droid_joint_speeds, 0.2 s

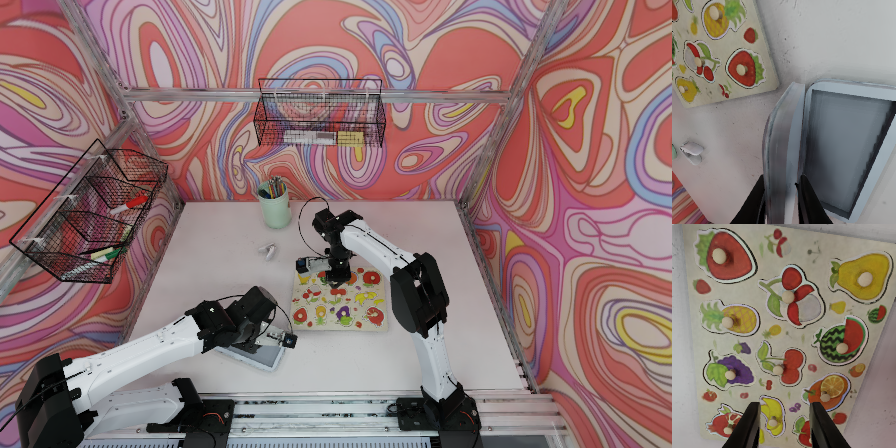R joints 35 122 106 -73 -7 -60, 331 -46 98, -4 12 -99, 100 9 -3, 35. L joints -49 65 44 -47 -13 63, 187 142 102, 38 -12 -92, -86 32 -40, 24. Camera -127 -48 895, 65 -1 -76, -1 -100 0

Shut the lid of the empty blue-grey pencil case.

[0.00, 0.00, 0.00, 0.00, 0.00, 0.00, 0.63, -0.36, -0.52, -0.47, 0.26, -0.40, -0.25, 0.74]
